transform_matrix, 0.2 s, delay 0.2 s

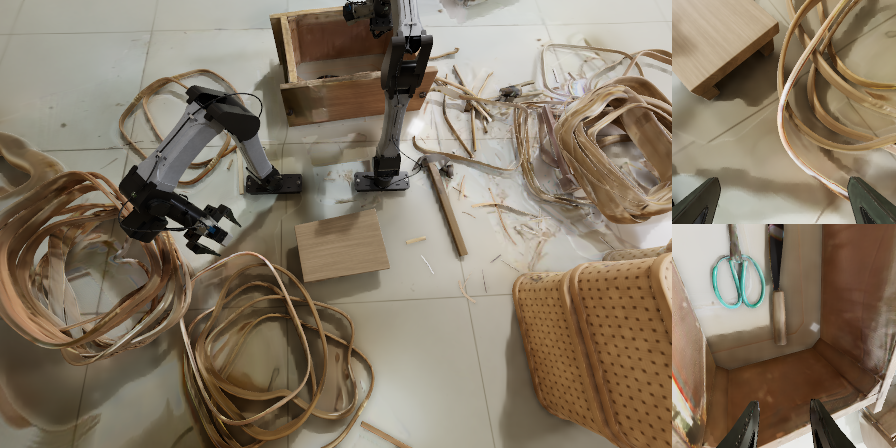R 422 -170 263, 32 2 -95, 95 3 32, 37. L -240 286 185, -34 -52 -78, -84 54 0, 92. Camera -414 5 898, 28 -3 -96, -4 -100 2
right matrix: -0.033 0.946 0.322 0.422 0.999 0.029 0.016 -0.170 0.006 0.322 -0.947 0.263; gripper: 0.037
left matrix: -0.422 -0.840 -0.342 -0.240 -0.657 0.543 -0.523 0.286 0.625 0.003 -0.781 0.185; gripper: 0.092

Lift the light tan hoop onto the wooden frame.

right matrix: -0.033 0.947 0.320 0.422 0.999 0.029 0.016 -0.170 0.006 0.321 -0.947 0.263
left matrix: -0.177 -0.942 -0.286 -0.252 -0.693 0.326 -0.644 0.242 0.699 0.084 -0.710 0.181
